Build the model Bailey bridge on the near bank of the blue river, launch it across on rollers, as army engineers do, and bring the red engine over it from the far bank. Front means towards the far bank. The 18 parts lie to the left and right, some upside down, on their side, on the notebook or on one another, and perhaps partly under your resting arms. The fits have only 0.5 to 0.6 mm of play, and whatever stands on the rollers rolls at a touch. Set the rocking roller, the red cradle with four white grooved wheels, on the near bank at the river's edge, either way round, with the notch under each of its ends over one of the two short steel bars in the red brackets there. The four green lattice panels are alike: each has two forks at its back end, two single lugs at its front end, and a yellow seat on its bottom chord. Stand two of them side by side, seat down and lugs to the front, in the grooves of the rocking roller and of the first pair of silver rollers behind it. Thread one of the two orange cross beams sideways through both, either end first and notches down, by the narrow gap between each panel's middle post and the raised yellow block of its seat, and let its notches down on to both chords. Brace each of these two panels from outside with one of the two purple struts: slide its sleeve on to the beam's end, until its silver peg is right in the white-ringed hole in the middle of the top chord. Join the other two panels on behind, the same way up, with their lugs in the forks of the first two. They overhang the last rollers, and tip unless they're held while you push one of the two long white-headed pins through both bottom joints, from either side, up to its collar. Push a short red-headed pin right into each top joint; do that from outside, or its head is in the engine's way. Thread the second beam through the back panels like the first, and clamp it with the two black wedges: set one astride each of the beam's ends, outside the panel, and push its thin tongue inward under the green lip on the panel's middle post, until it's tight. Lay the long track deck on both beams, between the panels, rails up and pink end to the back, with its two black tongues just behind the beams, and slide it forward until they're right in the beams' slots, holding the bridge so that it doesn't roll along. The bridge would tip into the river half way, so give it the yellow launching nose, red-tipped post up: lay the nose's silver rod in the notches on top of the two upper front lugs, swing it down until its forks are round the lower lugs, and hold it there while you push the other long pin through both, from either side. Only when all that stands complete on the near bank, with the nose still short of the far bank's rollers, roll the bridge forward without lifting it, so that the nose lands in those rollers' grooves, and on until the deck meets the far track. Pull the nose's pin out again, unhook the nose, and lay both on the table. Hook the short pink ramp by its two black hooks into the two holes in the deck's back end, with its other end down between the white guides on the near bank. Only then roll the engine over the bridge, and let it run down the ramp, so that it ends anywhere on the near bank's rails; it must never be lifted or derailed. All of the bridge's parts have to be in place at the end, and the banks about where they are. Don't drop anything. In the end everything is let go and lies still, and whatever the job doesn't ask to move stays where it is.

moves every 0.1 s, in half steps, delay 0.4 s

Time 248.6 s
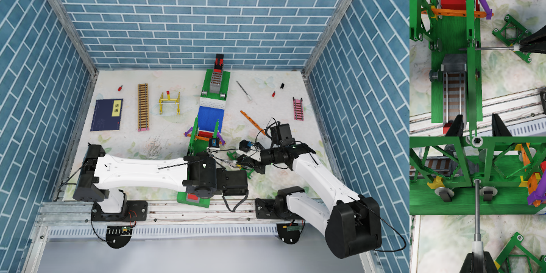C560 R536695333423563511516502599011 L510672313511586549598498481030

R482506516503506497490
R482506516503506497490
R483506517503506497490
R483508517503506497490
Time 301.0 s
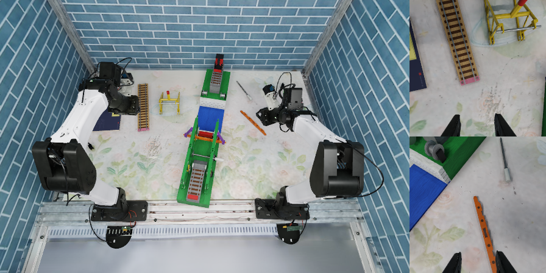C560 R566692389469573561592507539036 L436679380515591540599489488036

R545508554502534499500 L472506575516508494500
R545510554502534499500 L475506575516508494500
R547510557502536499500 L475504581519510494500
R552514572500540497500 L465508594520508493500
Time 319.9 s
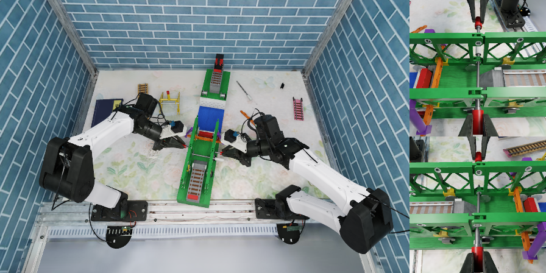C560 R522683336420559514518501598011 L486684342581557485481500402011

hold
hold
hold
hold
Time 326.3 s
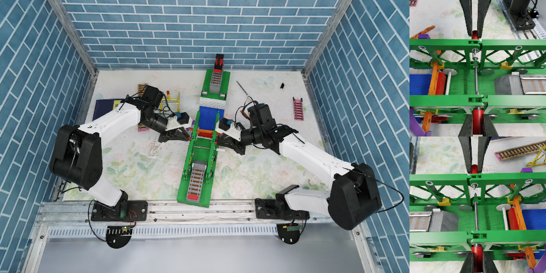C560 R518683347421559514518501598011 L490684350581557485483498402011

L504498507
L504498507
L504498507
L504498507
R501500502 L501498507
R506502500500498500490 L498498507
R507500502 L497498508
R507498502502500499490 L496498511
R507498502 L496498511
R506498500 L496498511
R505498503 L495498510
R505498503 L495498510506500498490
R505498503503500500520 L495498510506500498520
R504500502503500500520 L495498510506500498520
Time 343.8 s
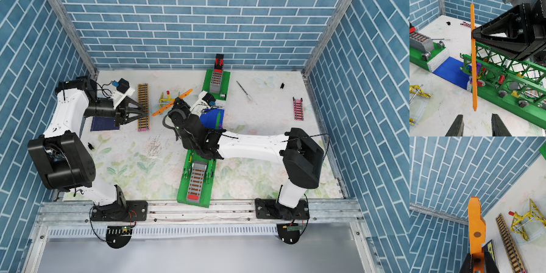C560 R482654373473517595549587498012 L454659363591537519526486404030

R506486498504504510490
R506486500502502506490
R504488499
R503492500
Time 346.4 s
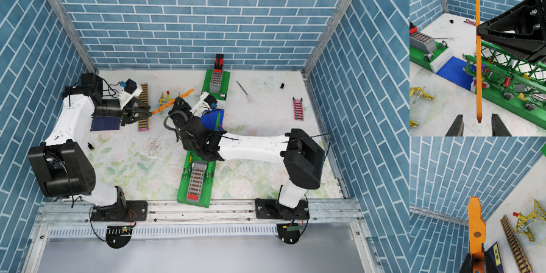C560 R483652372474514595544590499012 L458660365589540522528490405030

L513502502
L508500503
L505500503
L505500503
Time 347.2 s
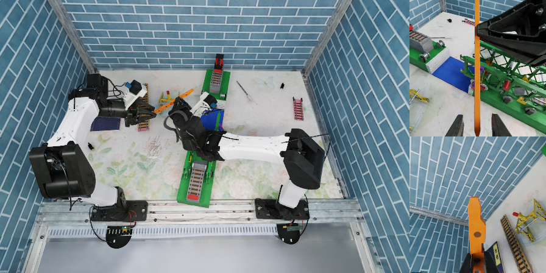C560 R483652372474514595544590499012 L461662365589540521528488405030

L501500502500500500488
L501500502500500500495
L501500502500500500495
L500500500500500500495
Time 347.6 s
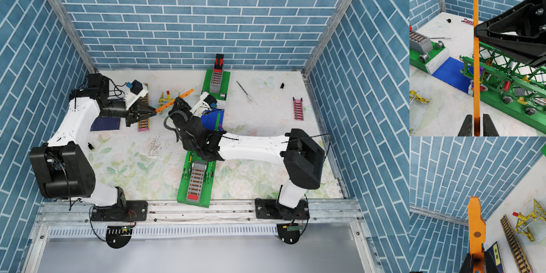C560 R483652372474514595544590499012 L462662365589540520527488405009

hold
hold
L500500500
hold
R500500500501500502520
R500500500500500500520
R500500500501500502517
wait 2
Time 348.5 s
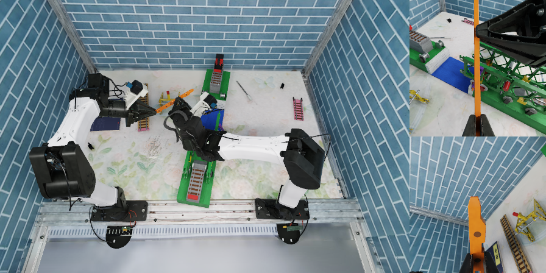C560 R483652372474514595544590499013 L462662365589540520527488405006

hold
R500498500500500500500
R502502499500500497500
R503502492
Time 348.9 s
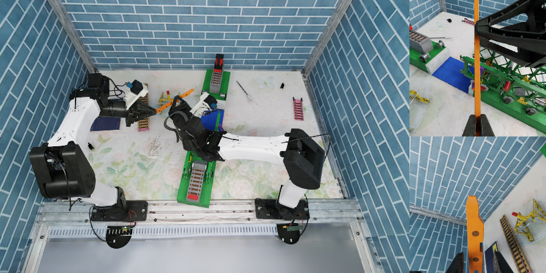C560 R483652372474514595545590499031 L462662365589541521527488405006

R505500485
R510498472499502498500
R514490464
R515490466
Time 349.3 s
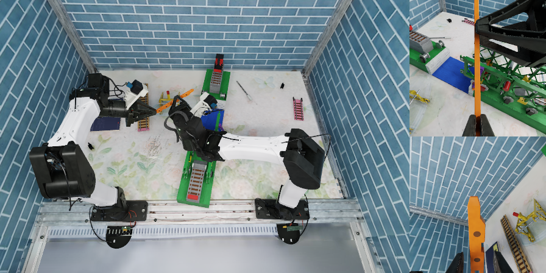C560 R483652372474514595545590499031 L462662365589541521527488405006

R516494473
R514498477
R513502478
R510500478
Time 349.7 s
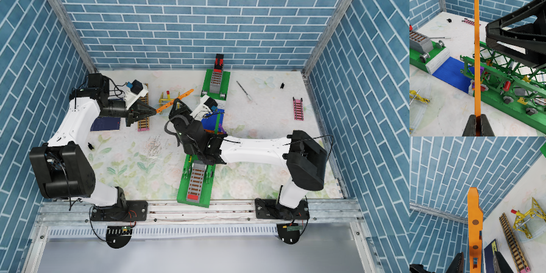C560 R483652369473514595545589500031 L462662365589541521527488405006

R510500478
R511500479498502501500
R511500482
R511500488
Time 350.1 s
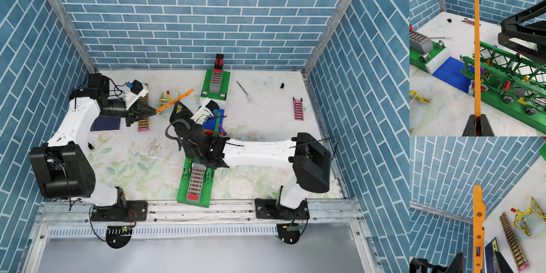C560 R484651365473514595545589500031 L462662365589541521527488405006

R506500492
R506502495
R505504496
R505502496
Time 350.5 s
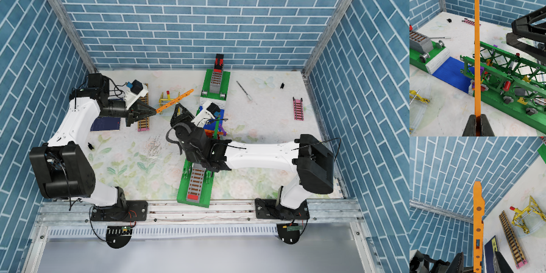C560 R485650363473513595545589501031 L462662365589541521527488405006

R505502496
R505502496
R503502497
hold
hold
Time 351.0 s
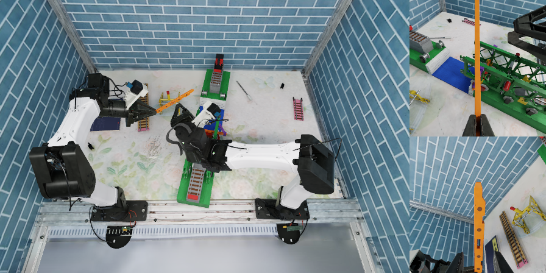C560 R485650362473513595545589500031 L462662365589541521527488405006

hold
hold
hold
R509500492499502493506 L490500504498500501495
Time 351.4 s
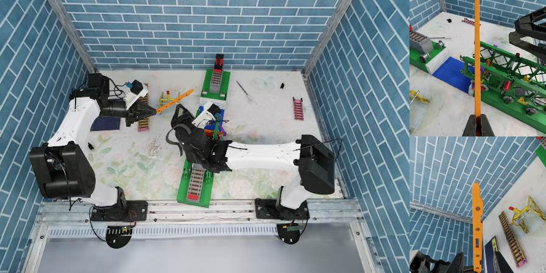C560 R486651362474514596545589499031 L462662365589541521527488405006

R519500486499502487506 L480500504497500505495
R549498481497504479500 L461502516499504511495
R572496479498506470500 L441506527499504517495
R566498487498506473500 L449514521498504515495
R568506499498506470500 L449528505499508520495
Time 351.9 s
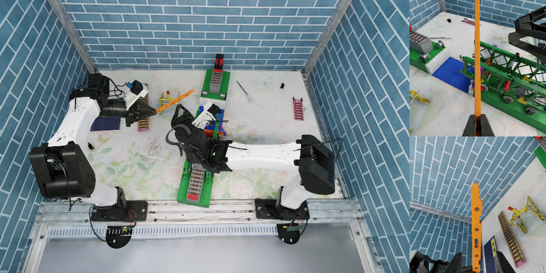C560 R486651361474514596546589499035 L461662365589541520527489404006

R573522511497506466500 L448536495498512523495
R581530517496506461500 L439540497501514526495
R587528527495506464500 L435556490502516527495
R584526533494504466500 L439566476501520528495
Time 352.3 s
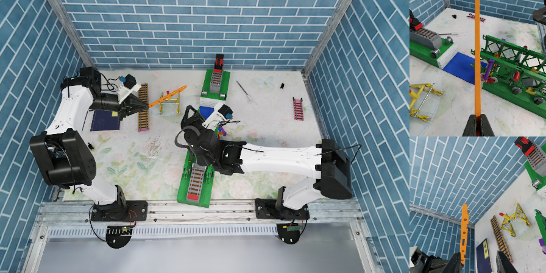C560 R496647358477517596552585497037 L454661370587545521527493404006

R578532535492502467500 L441572469499522530495
R573536537491500468500 L447580461498524528495
R570536540492498470500 L454586453497526530495
R565534541492496473500 L460590445494528527495
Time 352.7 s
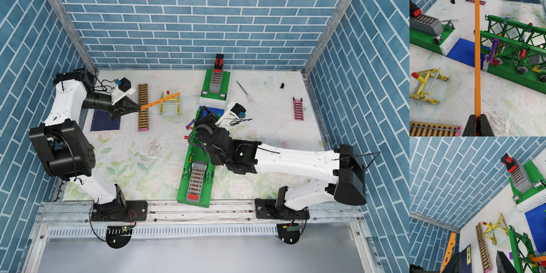C560 R509650360484521596563578494037 L445666370582554519523499403006

R564534543492496473500 L474586437490528525495
R561534542492494473500 L487582434487526522495
R559536544490494474500 L496578432486524520495
R558536545490492474500 L506564434489522518495
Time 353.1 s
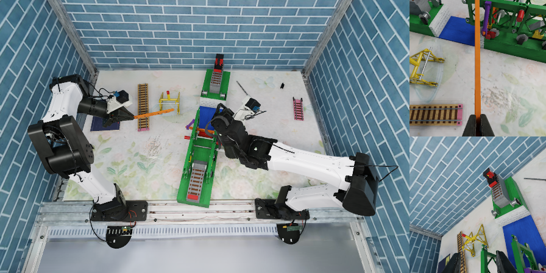C560 R523653366491526596571569488037 L438676366575565513512505401006

R555532548490492477500 L517548437495522515495
R555532550492492478500 L525536438496520514495
R529518536495490486500 L516524457498514510495
R527518537495490486500 L515518466497510508495
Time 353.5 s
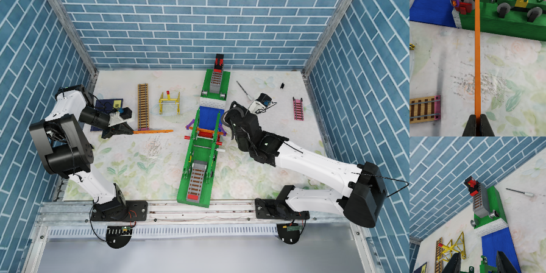C560 R536659372497531595578560483037 L436689357570571501501500400006

R533518543495490486500 L516514470497510505495
R550526554494494484500 L525514462495512504495
R535524543497494487500 L519510467495510504495
R528528544494492487500 L514508474495506504495
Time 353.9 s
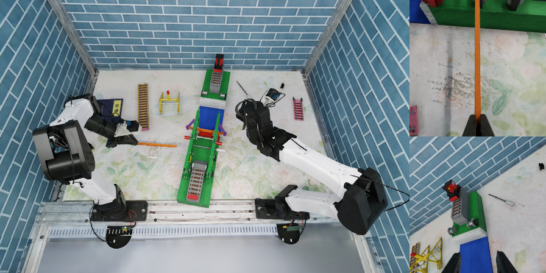C560 R547664379502537593584550478037 L440694349566575494491500400006

R534526548494492487500 L514506477494504502495
R549530559494494484500 L517506474494504502495
R535516549498494489500 L513504478494502502495
R529512552499490490500 L513504481493500501495
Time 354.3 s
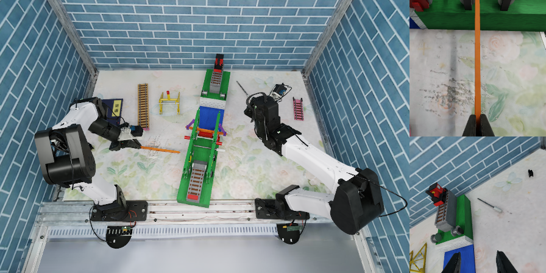C560 R556667384505541591586544475037 L443695346565576492486501401006

R534510558499490490500 L512504484493498501495
R549516569497494487500 L517504483490498501495
R534504558501494492500 L512502484490498501495
R530496562503492492500 L511500485490498501495
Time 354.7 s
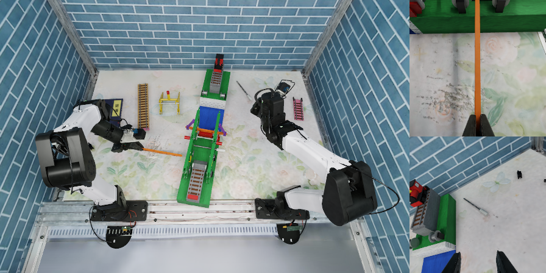C560 R564673389509546588589537472037 L445695345564576491483503402006

R535496565503492492500 L508500485490496501495
R552504577501494489500 L510500484492498499495
R538500562502494490500 L507502483492498499495
R534504560501492492500 L505502485492498499495
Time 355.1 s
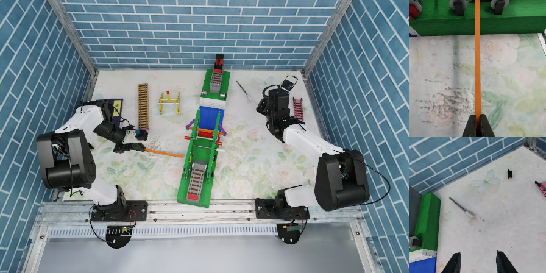C560 R572680395512551585590530470037 L447696344563577490482503402006

R538508565499492490500 L505502485492498499495
R553516576496494490500 L505500485492498499495
R543512561498496491500 L505500485492498499495
R540512561498494491500 L504500489493498501495
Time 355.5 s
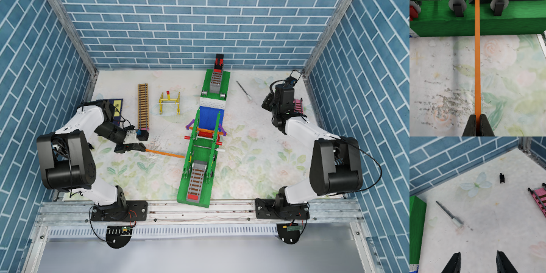C560 R579684401514555582592524468037 L448696344563577490482502402006

R541514565498494491500 L502498490494498500495
R554524577495494491500 L501498492
R543522558496496493500 L502498493
R539526556493494492500 L502500496
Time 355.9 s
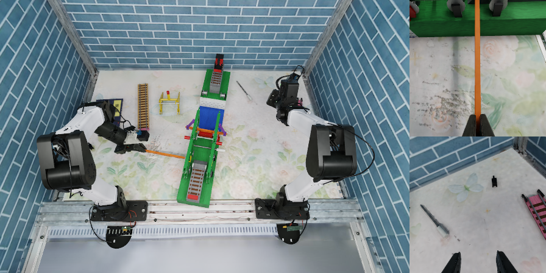C560 R587688408517558580592519467037 L448696343563577489482501402006

R540528561492494494500 L500500497
R548532573491494492500
R556544573488496492500
R553550570486496493500
